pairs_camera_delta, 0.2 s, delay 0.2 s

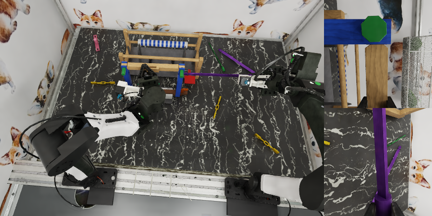R 346 -117 726, -25 -32 91, 4 -95 -32, 17. L -63 -143 705, -23 -88 41, 0 -42 -91, 20. Camera 801, 1 -40 -92

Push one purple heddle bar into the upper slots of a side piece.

R: position x=-9 y=+0 z=+1 rotation rx=+0.0 ry=+0.4 rz=+0.6 grip=-17 | L: position x=-1 y=-2 z=-4 rotation rx=+0.3 ry=+0.2 rz=-0.1 grip=-20
